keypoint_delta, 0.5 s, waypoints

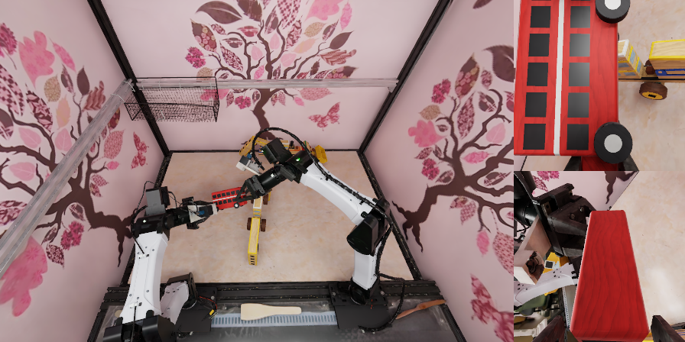R -47 594 374, -81 52 -28, 27 75 60, 63. L -157 646 362, 73 46 51, 21 56 -80, 22. Camera 887, 0 77 63, 100 0 0

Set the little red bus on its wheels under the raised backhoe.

R500499500499507507499498502 L500500500498492510503507489
